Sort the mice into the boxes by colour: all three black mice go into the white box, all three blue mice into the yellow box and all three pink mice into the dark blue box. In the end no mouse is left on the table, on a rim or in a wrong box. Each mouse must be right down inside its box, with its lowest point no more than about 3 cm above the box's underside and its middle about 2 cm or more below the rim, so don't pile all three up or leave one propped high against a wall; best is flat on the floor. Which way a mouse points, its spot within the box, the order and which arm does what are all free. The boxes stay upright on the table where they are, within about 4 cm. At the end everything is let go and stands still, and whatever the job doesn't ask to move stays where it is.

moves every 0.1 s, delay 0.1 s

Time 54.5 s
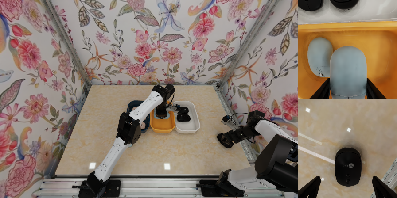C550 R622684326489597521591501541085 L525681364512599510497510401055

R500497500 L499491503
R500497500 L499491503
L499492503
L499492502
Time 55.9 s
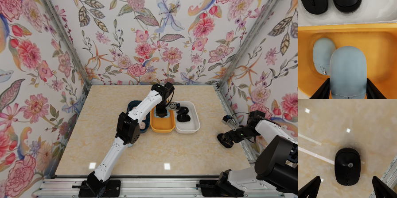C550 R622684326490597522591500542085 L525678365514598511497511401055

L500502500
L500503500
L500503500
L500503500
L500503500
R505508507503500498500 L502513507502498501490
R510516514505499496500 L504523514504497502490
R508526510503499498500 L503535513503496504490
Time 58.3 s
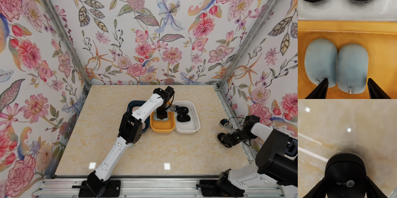C550 R623690326489597522591500542059 L524688368509599513505513401064

R476437506501488500490 L462429481500466496500
R458452507497480503490 L455442475500457494510
R447467507494475504490 L453458475501451493510
R441480508493471505490 L455475473502449493506
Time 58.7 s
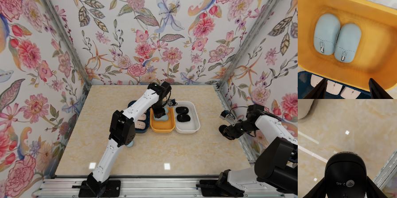C550 R617675331488597523584497554059 L514674361506599513534510406071

R441487510493470505490 L462481478506447491500
R442493512494470504490 L463484480508446490500
R443494514496469503490 L463484482509445490500
R443494515497469503490 L462483483511445491500
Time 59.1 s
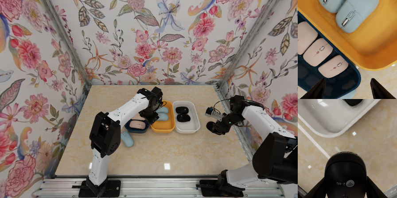C550 R595672336479597510558505581059 L498673348501599513579507439073

R444494516497469503490 L462484483511445492500
R445495516497469503490 L460487480511445493500
R446496515496470503490 L458488479511445493500
R451498513496472502490 L457492477510445494500
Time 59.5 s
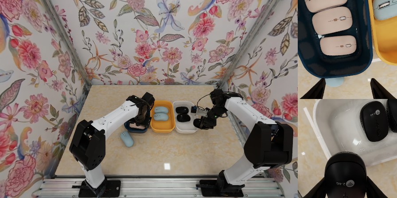C550 R577673343475597500528507596059 L486672339496598518599506487073

R455500511496474502490 L458494476510446496500
R466505506497479502490 L460500476509448497500
R475508503498484501490 L461506475508450498500
R487509499498491501490 L467513480507459499500
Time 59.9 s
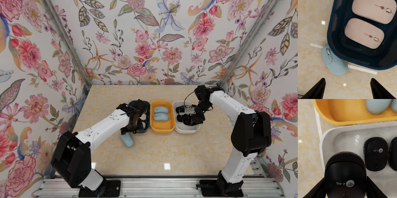C550 R565676347476597492505510599059 L474674330489598519593504537073

R494507499499495501490 L473516485507467500500
R497503501 L484515493506479500500
R497501500 L490512498506487500500
R497501498 L494504502506493500500
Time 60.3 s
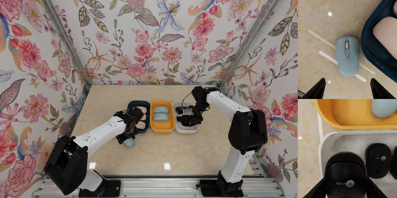C550 R564677348476597492502509600059 L469681325484597517581503559073

R497501497 L494499502505496500500
R498501497 L494496502504498501500
R498501497 L494496500503499501500
R498501497 L493496499503499502500
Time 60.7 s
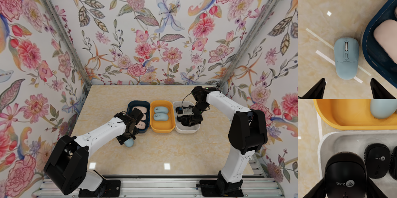C550 R564677348476597492501509600059 L469682326485597518579501561073

R498501497 L493496499502499502500
R499500497 L494496499
R499499497 L496496500
R499499497 L496497499
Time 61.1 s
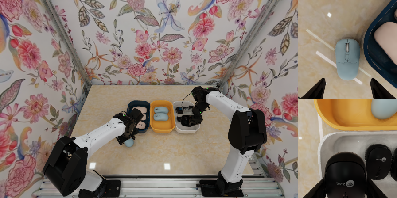C550 R564678348475596491501510600059 L468681326484597520579500561073

R499499498 L497499498
L498500498
L499501498
hold
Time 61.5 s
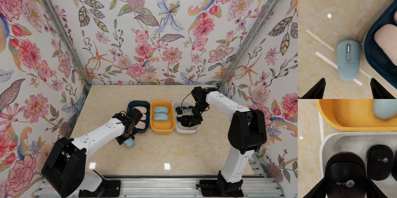C550 R564678347475596490501511599059 L467681326483596521579500562073

hold
hold
R498512511504500501490 L506511509503501498500
R496524521508501501490 L512521519507501496500
R497539516505501501490 L509533514504501497500
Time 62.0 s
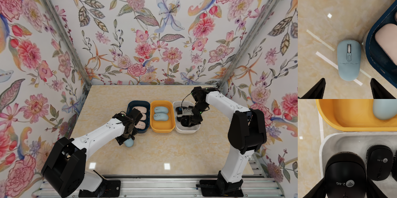C550 R563679348475596492501509600059 L468683327484596522579499562073

R498548506501501500490 L505541508501501499500
R500542500499501500490 L501537502499501500500
R500533499500501500490 L501531500499501500500
R500521501501502500490 L501521501499501500500
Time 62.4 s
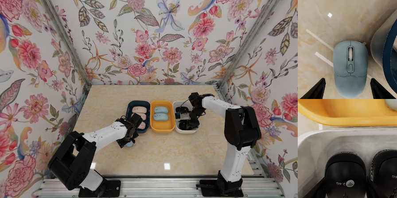C550 R564693347475596488500513599059 L467694325482597519578502562073

R500516500500502500490 L501517499499501500500
R500511501500501500514 L501512500499501500460
R500510501500501500507 L502509501499501500460
R500510501500501500506 L503507502499501500460
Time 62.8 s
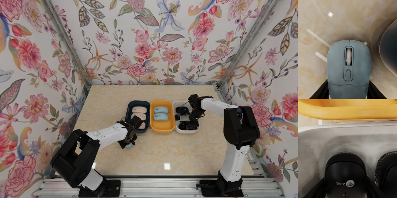C550 R564694347475596489500512599063 L466697325482597519578502562056

R501508498 L503507502499501500460
R501506499 L503506502499501500460
R501506498 L503506502
R501505498 L502506502
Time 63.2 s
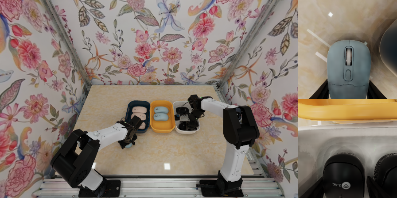C550 R563696347474596489501511599066 L466697325482597519578503562056

R501488501501501499500 L503492502500502499490
R501471505504501500500 L503478504502502498490
R503455504504504500500 L502457504502502498490
R506439504504505500500 L501437503502502498490
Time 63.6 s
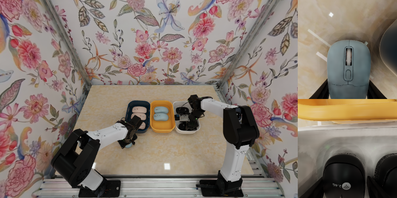C550 R563695347474596489501512599066 L466696325481597518579504562056

R511423505505511500500 L505430502502505497490
R515414503506516501500 L506437496500508498490
R522421494504524501500 L518459498497521499490
R525431487502531501500 L531476501496532499490
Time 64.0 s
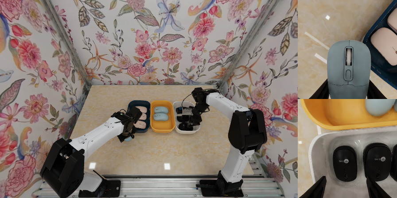C550 R566675349473596496514508599066 L468675328485596523582499557056

R527447485503538501525 L542487507497544499490
R529459489505543500525 L549494512497551498490
R531472490506547500514 L551496516499555497490
R532479495508549499500 L554494520501557495490
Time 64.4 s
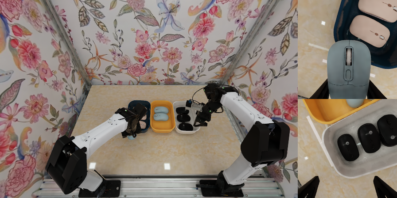C550 R574664343473596506551509586090 L478675331493597522598503518056

R532484499510550498500 L557492522502558494490
R531485502511550498500 L558491522502559493490
R529485505512547497500 L558492520501560493490
R528485507512544497500 L556493516499560493490
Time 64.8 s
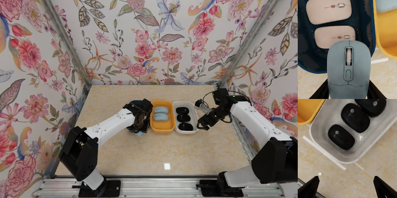C550 R582664339481597518584506554090 L492675337507598519594500466056

R524485509511537496500 L556494514499560493490
R522485509510531496500 L556494512499560493490
R517485510510523497500 L554492510499560493490
R513485510509516497500 L552491510499559493490
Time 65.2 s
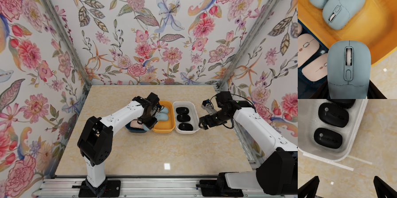C550 R587664338490597524596503526090 L506676345517598510563497422056

R510485510509511497500 L547491509498556493490
R509484510509507497500 L543492506498553494490
R508484510509504497500 L533498500497543495490
R508484509509503497500 L525503495497534496490
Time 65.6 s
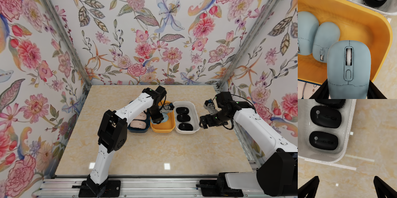C550 R588665338493597524598503519090 L519676353523597502519497402056

R507484509509502497500 L514506490497522496490
R505485508508502498500 L510505490498513496490
R504489506506501498500 L509500491498508495490
R503494504503501499500 L510497493498505494490
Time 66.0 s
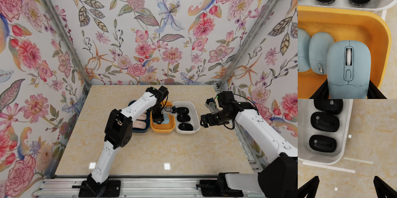C550 R589661340495595531598500518090 L519680352520598496504495400056

R502497503 L512494495499504494490
R501498502 L512493495499503494490
R500498502 L512493495499503494490
R499498502 L512493495499503494490
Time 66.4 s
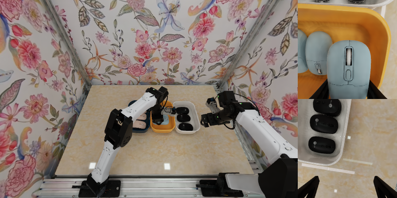C550 R589661340495595531599499517090 L519680352520598496503495400056

R499498501 L511494496499502494490
R499498501 L509494496500502496490
L507495497500501497490
L504496498
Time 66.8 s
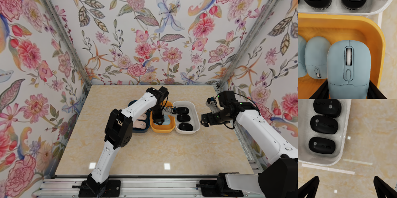C550 R589661340495595532599499517090 L522680351524597494501494400056

L501496500
L499496501
L499497501
L498497502
L498497501
L499497501
L499497501
L498497501
L498497501
L499497501
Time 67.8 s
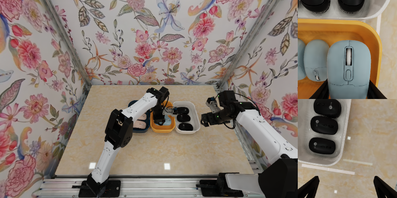C550 R589660340495595532599499517090 L522679350525597494500493400056

hold
hold
hold
L507511509504500498490
L514522518507500495490
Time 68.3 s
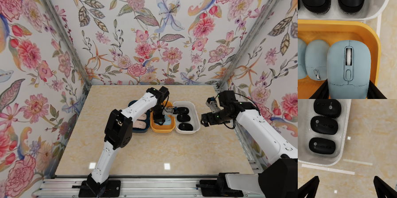C550 R589660340495595532599499517090 L522679351526596494500494400056

L510537513505499497490
L504548506501499500490
L500547499498499502490
L499542498498499502490
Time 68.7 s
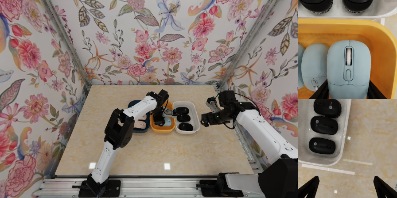C550 R589660340495595532599499517090 L524687352528596497500497400056

L498537497497499503490
L497535495496499504490
L498529496496499504514
L498527496496499504508
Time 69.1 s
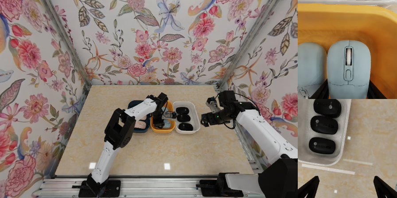C550 R589660340495595532599499517090 L523692351528596497500497400056

L497526496496499504507
L497526496496499504500
L497526495496499504500
L497526495496499504500
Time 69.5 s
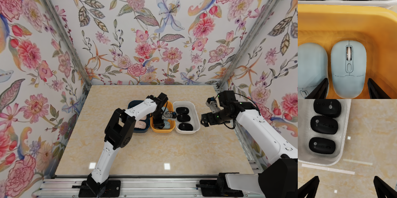C550 R589660340495595532599499517090 L523692352528596497500497400064

L497523495496500504500
L499493499500500501500
L502462502503500498500
L500439501503499498500
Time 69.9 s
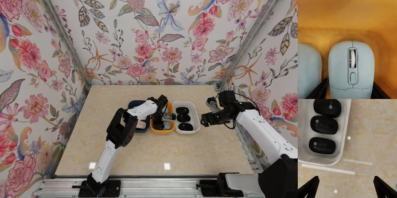C550 R589660340495595532599499517090 L523697351526596495501494400064

L498420501504497497500
L492407496504494497500
L484402489504492497500
L475416481504486497500
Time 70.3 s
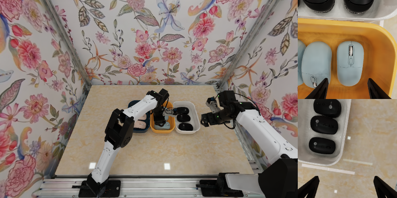C550 R589660340495595532599499517090 L523681352528596497504496400064

L468433475504481496500
L468457472503480496527
L474474477504480496527
L486484489505484495515
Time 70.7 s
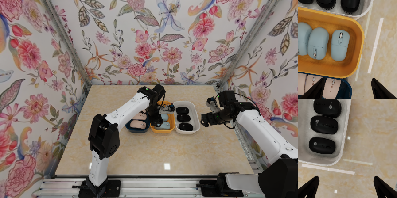C550 R589660340495595532599499517090 L513664341529596502521496402090

L493488496506488495500
L498485504507492495500
L500483506507495495500
L501480507507497495500
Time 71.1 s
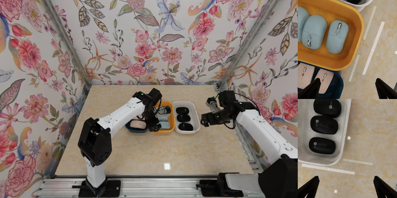C550 R589660340495595532599499517090 L511666339528596504530495405090

L501480505507498496500
L500480504506499496500
L499480503506499497500
L500483503505500497500
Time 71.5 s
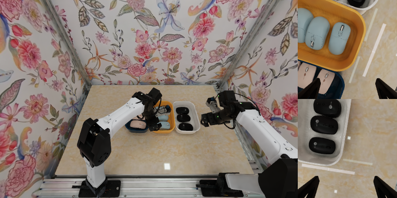C550 R589660340495595532599499517090 L511664339530595508532498405090

L500489503503500498500
L500497502
L500501502
hold
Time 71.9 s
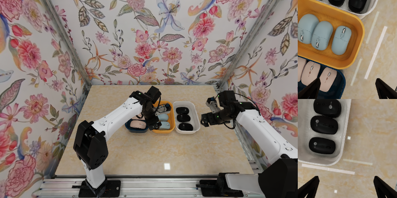C550 R589660340495595532599499517090 L511661340532594510532499405090

hold
hold
hold
hold
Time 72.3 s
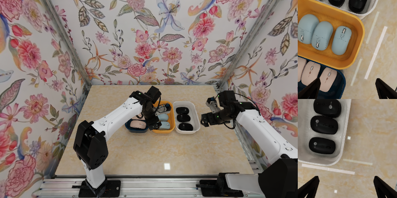C550 R589660340495595532599499517090 L511661340532594510532500405090

hold
hold
hold
hold
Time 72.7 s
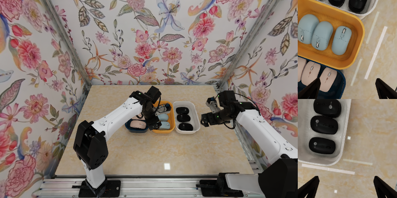C550 R589660340495595532599499517090 L511661340532594510532500405090

hold
hold
hold
hold
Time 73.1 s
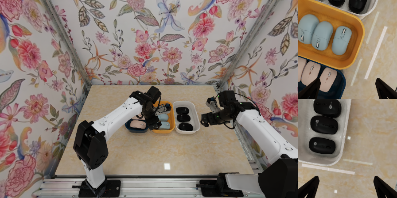C550 R589660340495595532599499517090 L511661340532594510532500405090

done
